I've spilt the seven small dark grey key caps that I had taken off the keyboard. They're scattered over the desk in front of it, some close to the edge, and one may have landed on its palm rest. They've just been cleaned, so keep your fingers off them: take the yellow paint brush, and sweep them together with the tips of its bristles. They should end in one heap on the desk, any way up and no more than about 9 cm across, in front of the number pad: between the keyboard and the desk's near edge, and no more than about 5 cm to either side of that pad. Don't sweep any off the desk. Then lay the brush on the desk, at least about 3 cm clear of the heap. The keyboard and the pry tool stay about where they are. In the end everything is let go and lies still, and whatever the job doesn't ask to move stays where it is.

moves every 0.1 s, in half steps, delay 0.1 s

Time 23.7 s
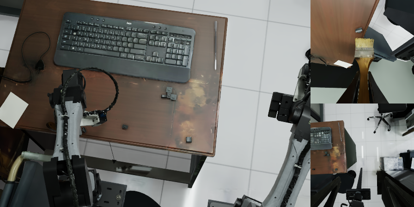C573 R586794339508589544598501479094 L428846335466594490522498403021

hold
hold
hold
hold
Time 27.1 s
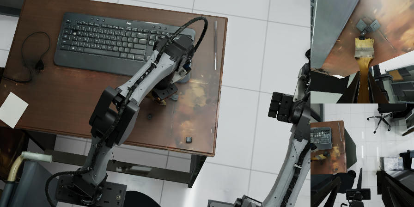C573 R586794339508589544598501479094 L497847364479597486558501419021

L518474503513500486490
L527458485514488480490
L542442471517476473490
L574454441510446469490
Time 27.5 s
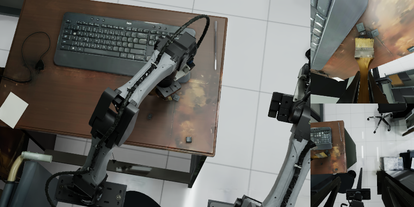C573 R586794339508589544598501479094 L501843364487599493562503422021

L598476411500420467490
L609492384486398469490
L609496374477384471490
L600486368468374476490
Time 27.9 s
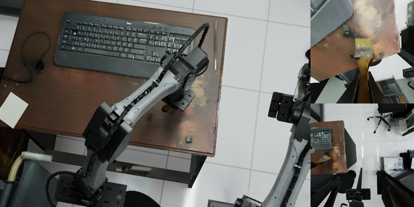C573 R586794339508589544598501479094 L515840347504599490587492451021

L590480366461370478490
L574480367456376486490
L559482371450382493490
L533510400455404510490
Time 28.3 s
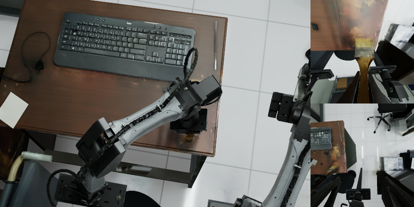C573 R586794339508589544598501479094 L527837326520596480598481508021

L514536427461424523490
L507552473472450529490
L508560501480470531490
L515554515486486522490
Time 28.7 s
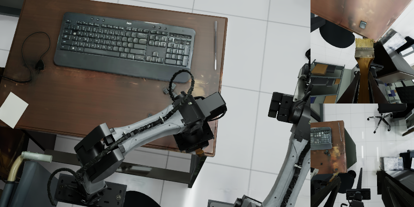C573 R586794339508589544598501479094 L529842318517594472592495539021

L521536520492492513490
L512516512495496505490
L505508507
L499508504
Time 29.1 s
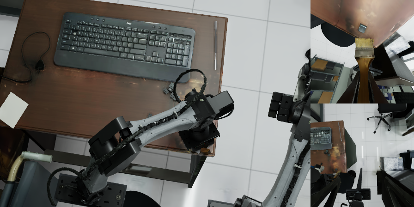C573 R586794339508589544598501479094 L532845320515594470591499541021

L497508504497498506490
L497508504497498506490
L498510502497498506490
L496510501497500506490
L496506501
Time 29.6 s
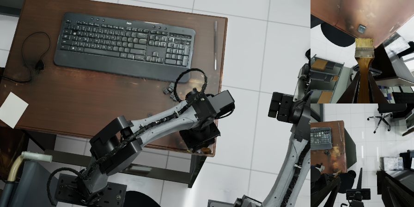C573 R586794339508589544598501479094 L532846320514594470591500541021

hold
hold
hold
hold
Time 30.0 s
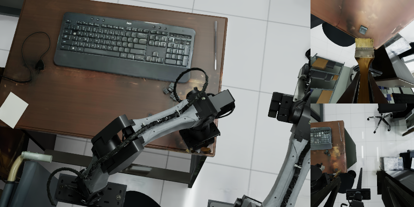C573 R586794339508589544598501479094 L532846321513594469591502542021

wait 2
L491502506498500502490
L481504513497500506490
L469506533497502506490
L463506546497504506490
L458504561497506504490
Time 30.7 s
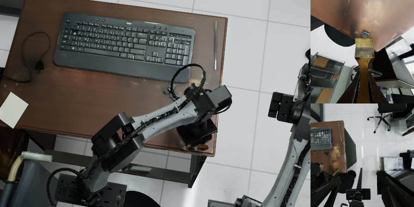C573 R586794339508589544598501479094 L528847325511594468590504543021

L457502567497508504490
L454502571500510502490
L454504571499510504490
L453502568499510504490
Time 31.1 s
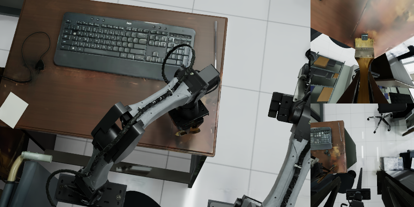C573 R586794339508589544598501479094 L523847338512593466590504544021

L455502569499510504490
L455502569499510504490
L455502567500510502490
L467504559502510500490
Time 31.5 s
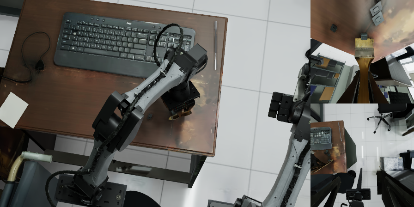C573 R586794339508589544598501479094 L517846351513593466590503543021

L476506550504510499490
L488484530513508496490
L497462516522508492490
L478444496525520495490
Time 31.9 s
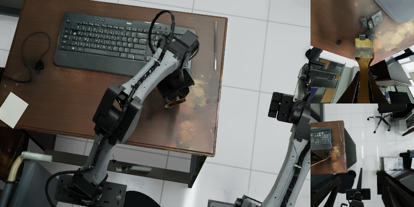C573 R586794339508589544598501479094 L515846358514594468591501542021

L460428486531532496490
L425444464530562502490
L398472446526588511490
L380496435519606518490
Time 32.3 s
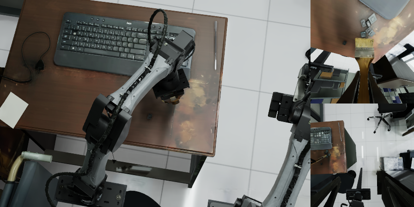C573 R586794339508589544598501479094 L507838353511597478598494521021

L374504436517618519490
L378500436514622515490
L379496439510624512490
L404510449498604512490
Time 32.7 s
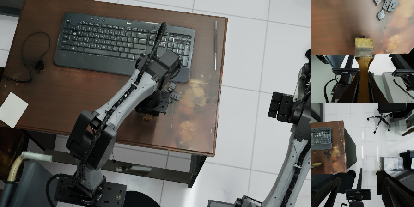C573 R586794339508589544598501479094 L489839341493598481594500466021

L426526460487584514490
L466538487481554515490
L492540509479532512490
L508536522484518511490
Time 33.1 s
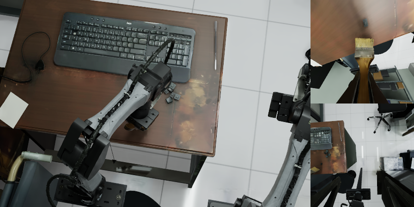C573 R586794339508589544598501479094 L482842337482596478580501440021

L513524527493510507490
L505506517500506502490
L499500508
L495498503
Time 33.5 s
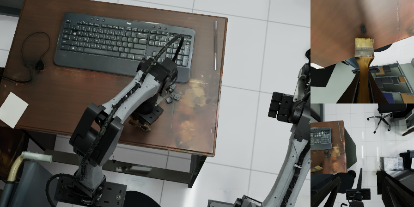C573 R586794339508589544598501479094 L484846340478594473577499436021

L495498503
L495498503
L495498503
L495498503
L495498503
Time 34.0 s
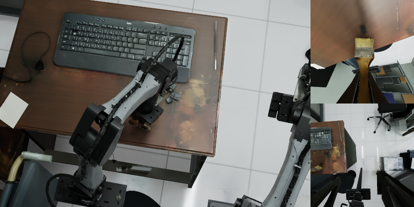C573 R586794339508589544598501479094 L484846340478594473576499435021

L498498502
hold
hold
hold
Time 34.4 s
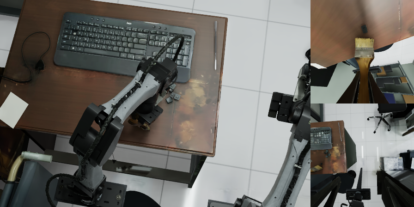C573 R586794339508589544598501479094 L484846341477594473576500435021

hold
L504498503498500502490
L507498505495500505490
L519500520493500505490
L527506528490498508490
L534510535491498506490
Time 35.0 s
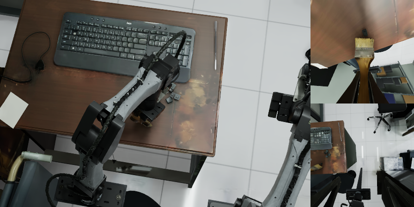C573 R586794339508589544598501479094 L487845345477594473576500435021

L538508536493498505490
L541512542498498502490
L543516543500498498490
L541516540505496497490
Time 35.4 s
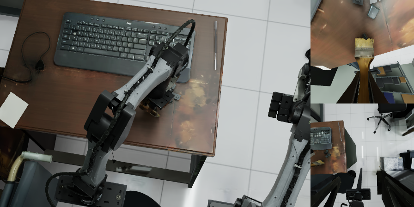C573 R586794339508589544598501479094 L493846354478594474576500435021

L538516536505496495490
L536514533505496495490
L536516533507496493490
L532498522512496488490
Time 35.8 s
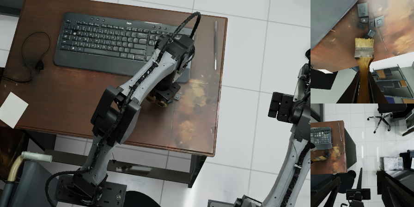C573 R586794339508589544598501479094 L498846360481596478576501435021

L528478513518496481490
L528462524526494468490
L532446535535492454490
L523430561553492435490
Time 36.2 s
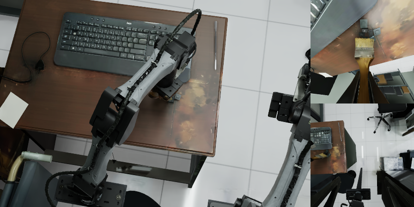C573 R586794339508589544598501479094 L500844363488598486576501436021

L512424588566492419490
L486450605573494416490
L476474618578498419490
L464500605580506430490
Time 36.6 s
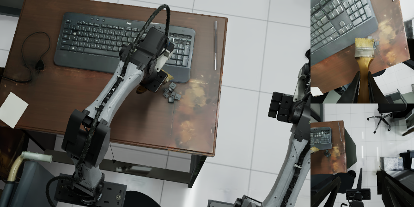C573 R586794339508589544598501479094 L492836372523596517581491443021

L456506593584510441490
L448498570593514450490
L443484556600516458490
L440470527605518471490
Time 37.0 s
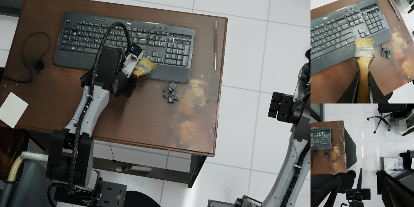C573 R586794339508589544598501479094 L477848376540580544582490444021

L438458507610518480490
L448444482607518494490
L457434470603516503490
L479476470566514504490
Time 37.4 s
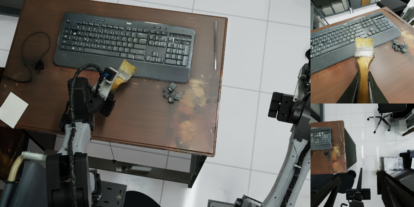C573 R586794339508589544598501479094 L463852369543557570583506444021

L492530468528512501490
L507564471496512497490
L512578468479510494490
L516550479485508493490
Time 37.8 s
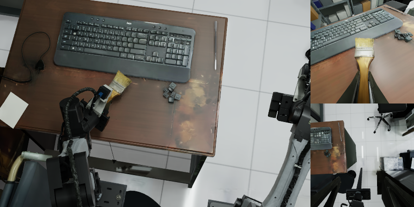C573 R586794339508589544598501479094 L461863362543560568582505443021

L515532486491508492490
L513508496503508494490
L510498500507506495490
L511498498505506495490
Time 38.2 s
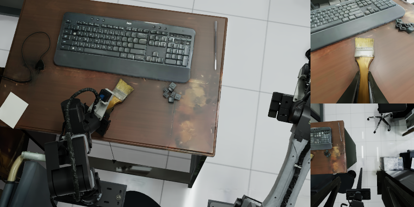C573 R586794339508589544598501479094 L461867361545563564582501442021

L511498496505504495490
L511498496505504495490
L509498496505504495490
L509496496503504494490
